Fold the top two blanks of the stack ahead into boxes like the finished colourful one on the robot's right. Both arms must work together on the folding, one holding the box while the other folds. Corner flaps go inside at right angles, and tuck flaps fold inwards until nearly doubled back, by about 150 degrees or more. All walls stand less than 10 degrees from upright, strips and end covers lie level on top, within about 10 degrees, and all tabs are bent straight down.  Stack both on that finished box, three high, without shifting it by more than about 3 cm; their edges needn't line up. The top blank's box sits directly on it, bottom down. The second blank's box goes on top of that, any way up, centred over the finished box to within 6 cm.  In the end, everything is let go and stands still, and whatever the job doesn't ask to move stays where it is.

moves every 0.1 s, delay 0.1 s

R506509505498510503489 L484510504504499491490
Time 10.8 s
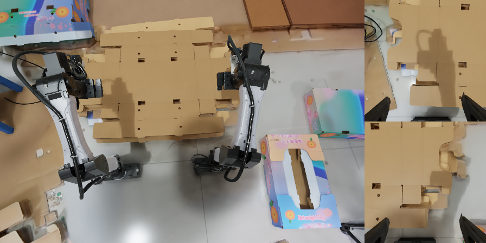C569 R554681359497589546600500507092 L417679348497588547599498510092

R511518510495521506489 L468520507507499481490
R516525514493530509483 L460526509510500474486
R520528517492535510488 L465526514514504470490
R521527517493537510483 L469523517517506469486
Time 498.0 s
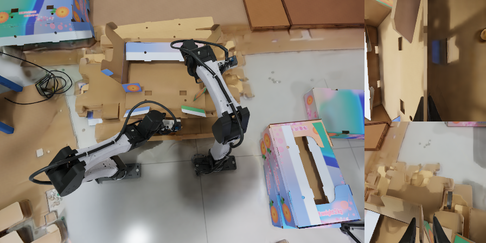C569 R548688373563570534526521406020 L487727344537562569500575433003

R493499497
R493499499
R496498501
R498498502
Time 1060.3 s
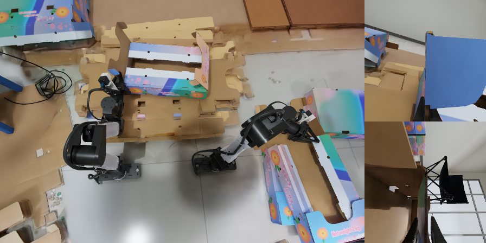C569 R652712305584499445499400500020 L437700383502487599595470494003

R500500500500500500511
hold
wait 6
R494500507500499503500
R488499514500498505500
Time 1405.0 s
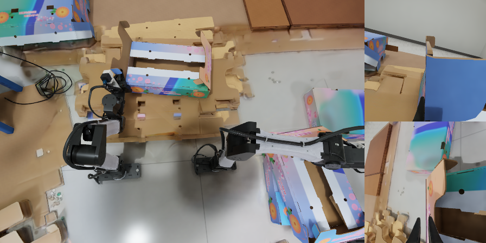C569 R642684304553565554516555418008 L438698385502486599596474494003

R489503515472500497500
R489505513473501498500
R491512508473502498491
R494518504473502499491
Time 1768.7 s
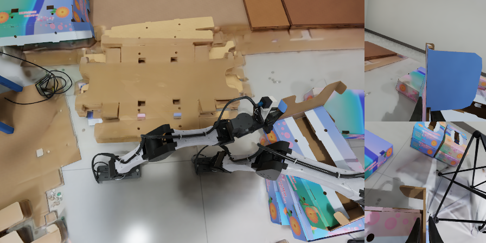C569 R675665249585552508530466411009 L602675328591482538531468410009

hold
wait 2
R500500500500500500505
R500500500500500500505
hold
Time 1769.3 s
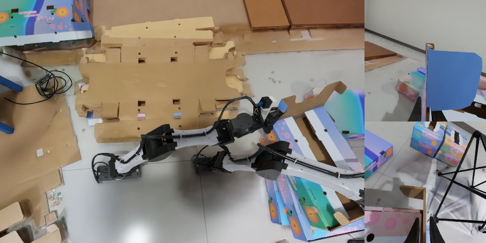C569 R675665249585552508530466411012 L602675328591482538531468410011

hold
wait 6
L496500499500500500507
L493500498500500500507
L484501495500500500507
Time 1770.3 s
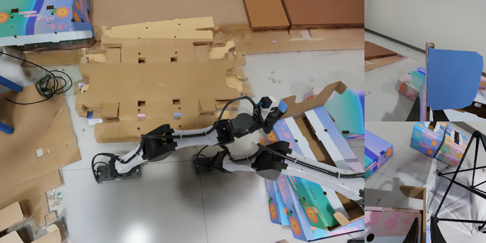C569 R675665249585552508530466411014 L602677328591483538531468411015

L476493492
L467482488501500496506
L462473486502500494505
L456471489502500496500
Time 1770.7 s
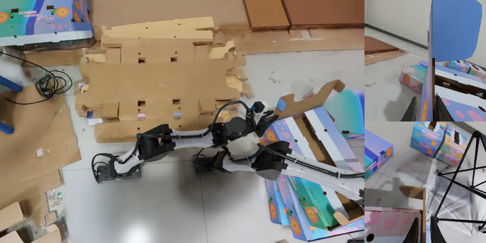C569 R675665249585552508530466411014 L596683326592487538532468411023

L453474493502499499500
L451476496502499500500
L463476498503499499500
L464476505504498502500
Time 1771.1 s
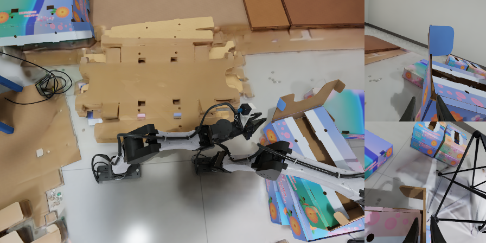C569 R675665249585552508530466411014 L583681323592489538533469411024

L461480515504497506500
L455480522505497508500
L463476517505498504500
L465477515506499505500
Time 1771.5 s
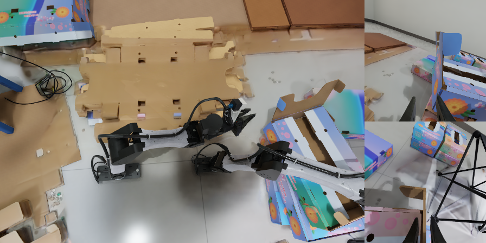C569 R675665249585552508530466411014 L572679327591497542539473412024

L464484514506499509500
L459485519506499510500
L466480515506499506500
L465480512505499505500
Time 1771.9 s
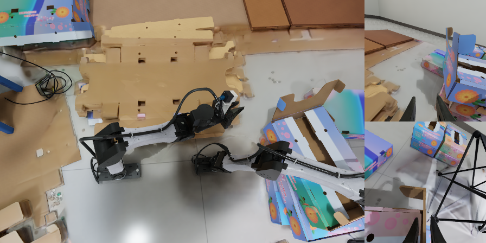C569 R675665249585552508530466411014 L561677334589507544545480413024

L463485511504499507500
L457486515503497509500
L465484511504498505500
L464483508503496503500
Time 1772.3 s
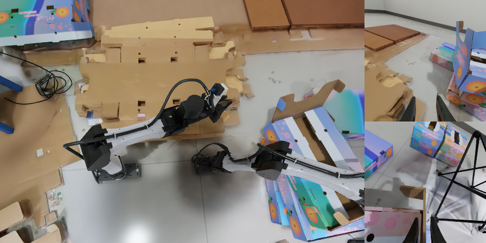C569 R675665249585552508530466411014 L550675339586517548550485415024

L461489506500495505500
L454492508498493506500
L463488508500493502500
L462489507499492501500
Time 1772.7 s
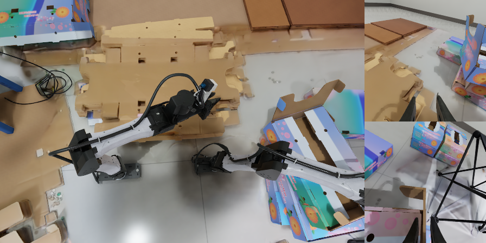C569 R675665249585552508530466411014 L538674340582525551555487418024

L458495506497490503500
L451496508495488504500
L461491507497490501500
L461490508497489500500
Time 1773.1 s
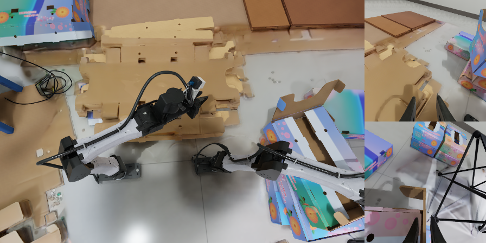C569 R675665249585552508530466411014 L526674342576533557563488423024

L458494508496488502500
L452493509495486502500
L462488507497489499500
L463485507498489498500
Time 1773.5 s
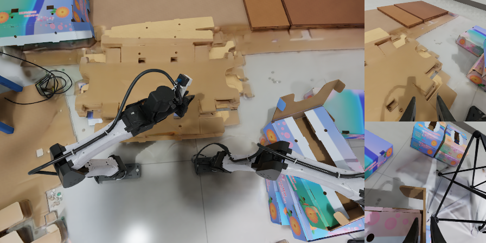C569 R675665249585552508530466411014 L513676343566542562572488431024

L459486507497488500500
L453484508497487501500
L464478507500489498500
L464476506500489497500
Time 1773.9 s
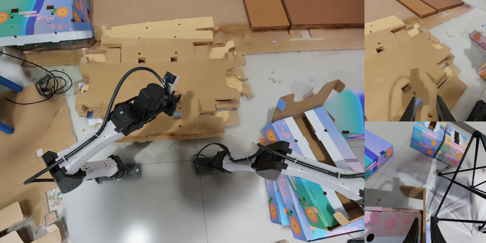C569 R675665249585552508530466411014 L501678345556551565580488441024

L460481506498489499500
L454482507497487500500
L466480505500490498500
L467480504500491498500
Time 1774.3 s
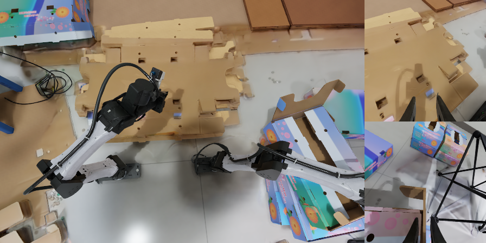C569 R675665249585552508530466411014 L488677346545557568587488452024

L462484504498491500500
L456484505498489501500
L469482503500493499500
L469483502500494500500
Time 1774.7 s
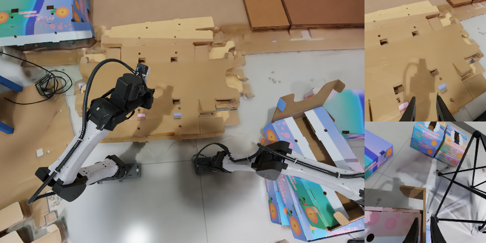C569 R675665249585552508530466411014 L475677348533564570593489465024

L465486502499493502500
L459487504498491503500
L470486503500494502500
L471488504500495502500
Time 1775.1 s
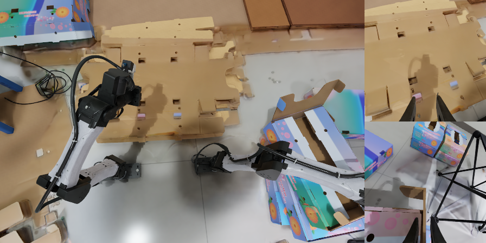C569 R675665249585552508530466411014 L462675349523569569597491477024

L467492505498494503500
L462493506496493504500
L472492505498495504500
L477491505499497503500
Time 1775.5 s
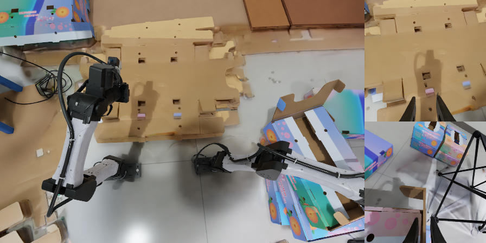C569 R675665249585552508530466411014 L450675350512574567599494488024

L478492504499497503500
L479492504500497503500
L483492503500498502500
L486492502501499502500
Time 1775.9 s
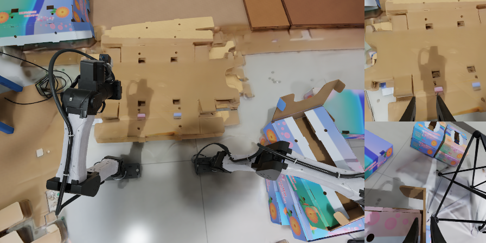C569 R675665249585552508530466411014 L442675351506577564600497494024

L489492503501499501500
L491493502
L491493502501500501500
L491493502501500501500
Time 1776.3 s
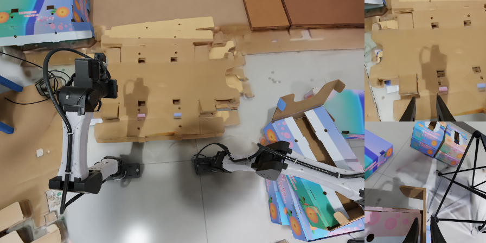C569 R675665249585552508530466411014 L438675351503578563600499497024

L491493502501499501500
L494493502
L497493502
L498493501
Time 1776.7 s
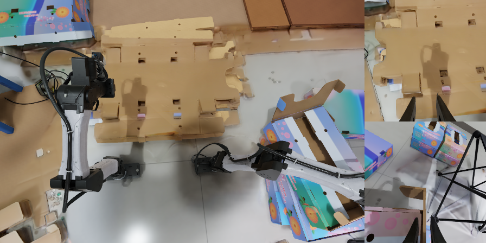C569 R675665249585552508530466411014 L436675351501579562600499499024

L498493501
L499493501
L499493501
L500495501
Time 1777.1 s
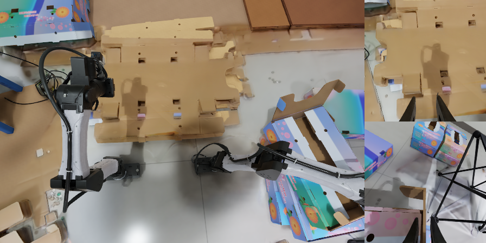C569 R675665249585552508530466411014 L435674352501578562600500499024

L500497500
hold
hold
hold
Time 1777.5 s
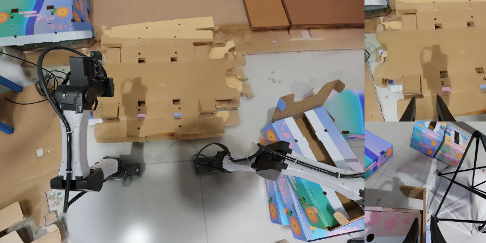C569 R675665249585552508530466411014 L435673352502578563600500498024

hold
R499501503498500499500
R499501504496500499500
R494501509492501498500
R491491514488501494500
R487488518483501493500
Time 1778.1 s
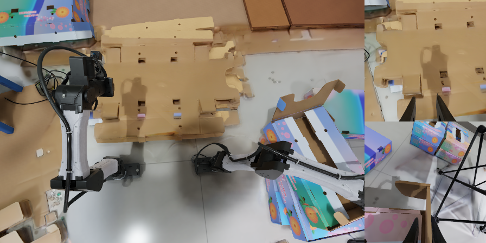C569 R676671249584553507530464412014 L435673352502578563600500498024

R485486518480501492500
R485490516477501492500
R486495514476501493500
R487500511476502493500
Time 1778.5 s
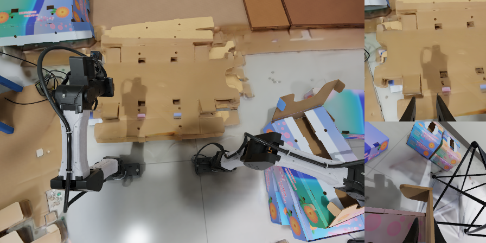C569 R674671255589546499527446421014 L435673352502578563600500498024

R488501509476503493500
R489501506478503494500
R489500504480503495500
R490497502484503496500
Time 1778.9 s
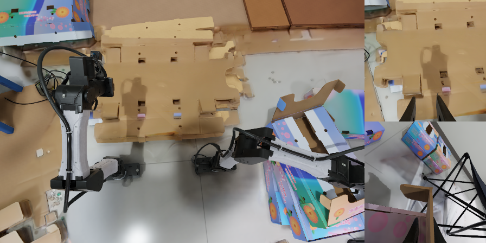C569 R673675259592538491523427435014 L435673352502578563600500498024

R490495501487503497500
R486487500491503497506
R481482500494503498506
R475477502496502497505
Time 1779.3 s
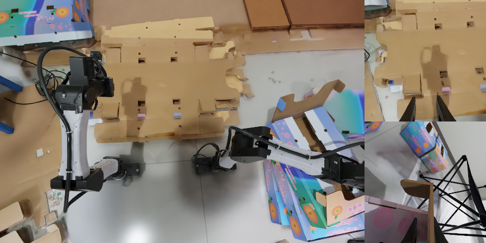C569 R672677260593536487523421443018 L435673352502578563600500498024

R471477503497502497500
R472480503498502498500
R480485501498502498500
R483488500
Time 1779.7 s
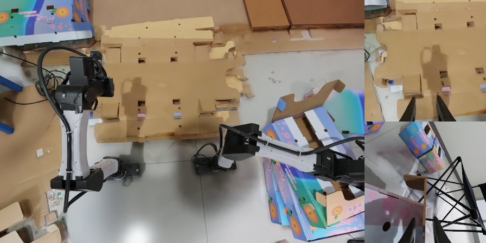C569 R665672261593534486521419445021 L435673352502578563600500498024

R483491499
R483490500
R483488499
R484488499
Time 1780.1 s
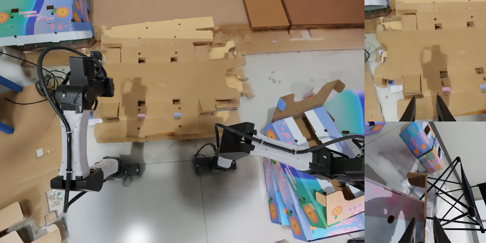C569 R662672262593533486521419445021 L435673352502578563600500498024

R484489498
R484490498
R486491498
R489491498
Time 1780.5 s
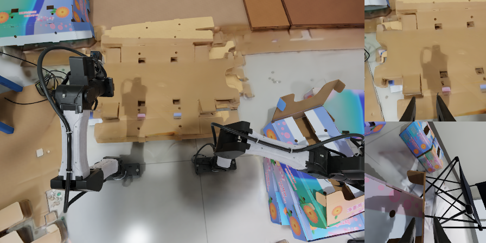C569 R660670262593533486521419446021 L435673352502578563600500498024

R491493498
R491494498
R492493498
R492494498
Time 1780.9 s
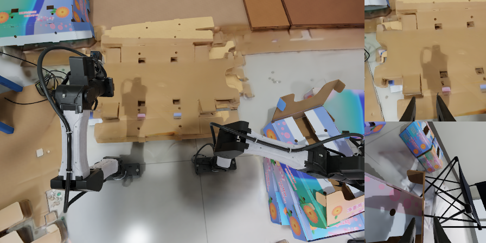C569 R659670262593533486521419446021 L435673352502578563600500498024

R493493498
R496496499
R498499499
R500502499
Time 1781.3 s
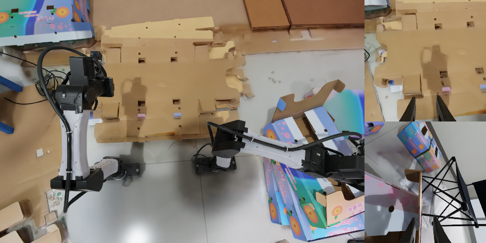C569 R657668262594532485519418446021 L435673352502578563600500498024

R500502499
hold
hold
hold
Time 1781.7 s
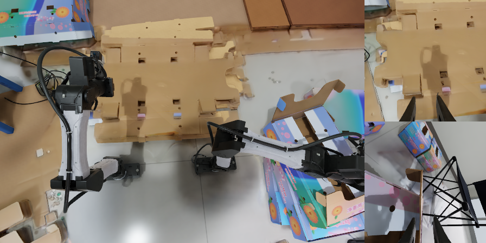C569 R657668262593532485519418446021 L435673352502578563600500498025

hold
R501497498504501500494
R502494496508502500494
R504488493516504500492
R508479491521507499495
R512478492525508498495
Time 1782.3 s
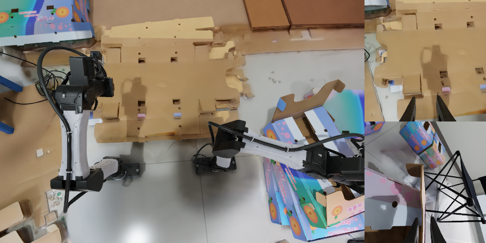C569 R656669260591537484520424439012 L435673352502578563600500498025

R514481493527508498500
R515485495529508498500
R516488497529508497500
R518490499530508497500
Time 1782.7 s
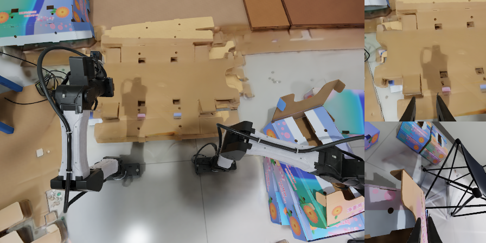C569 R658664258589543484514441420007 L435673352502578563600500498025

R518493499530508498500
R520496499530508499500
R520498500530508499500
R522500500529508499493
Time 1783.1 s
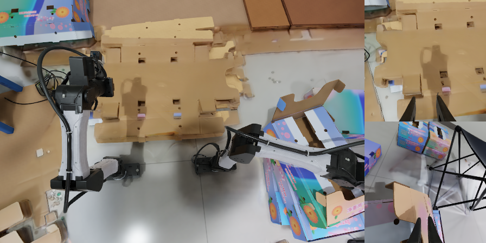C569 R662664257587548488506465406007 L435673352502578563600500498025

R522502500529509499493
R520503500525508499500
R518503501522508500500
R512504504515505500500
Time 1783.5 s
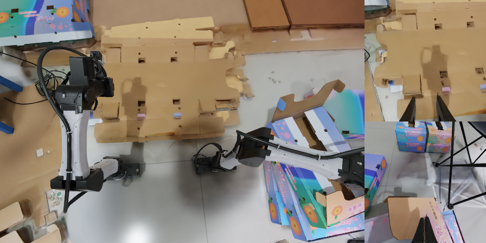C569 R667666256585552492497489401000 L435673352502578563600500498025

R508504507509502498500
R505506509505500498500
R502510511504500499500
R500506513503499499500
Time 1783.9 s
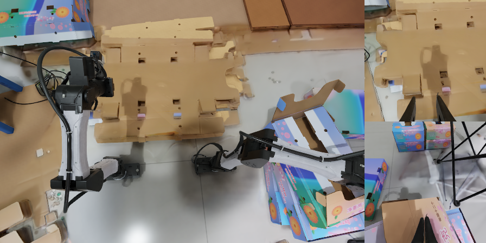C569 R669670256584554493492498400000 L435673352502578563600500498025

R499499514502499498500
R498496513501499499500
R498498513
R499501512501500500500
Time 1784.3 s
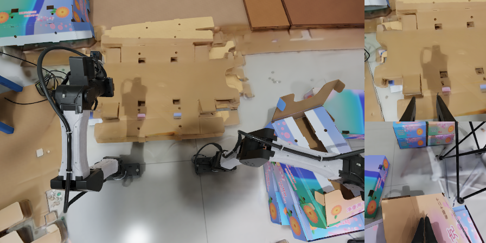C569 R668674258583555494493500400000 L435673352502578563600500498025

R499504512501500501500
R500503510501500501500
R499504510501500501500
R499501508
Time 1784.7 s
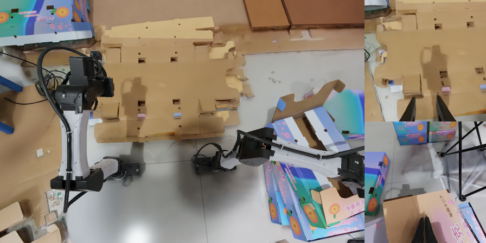C569 R668676260581558494493500400000 L435673352502578563600500498025

R499502508501499501500
R500501508
R500502509500499501500
R500504509
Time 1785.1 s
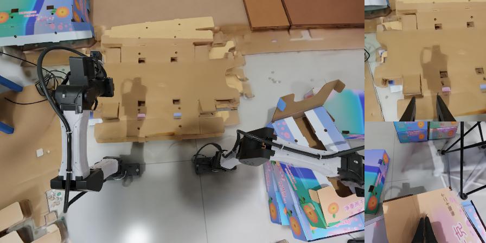C569 R668678261580559494493500400000 L435673352502578563600500498025

R499504508501500501500
R499504507
R500499506
R500497506
